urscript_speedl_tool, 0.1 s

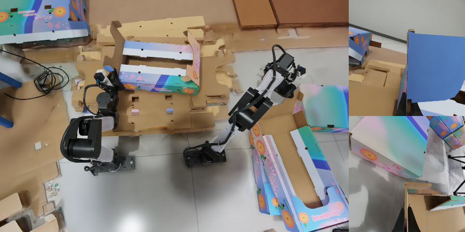R 580 826 430, 77 59 -25, 19 -59 -79, 3. L -260 790 529, 2 -14 99, 95 -30 -6, 3. Camera 1017, 3 93 36, 100 -3 0

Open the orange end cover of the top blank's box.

speedl(in_tool([-0.007, -0.059, 0.010, -0.31, -0.01, -0.32]), a=5) # right
rq_move(255) # right
speedl(in_tool([0.000, 0.000, 0.000, 0.00, 0.00, 0.00]), a=5) # left
rq_move(255) # left
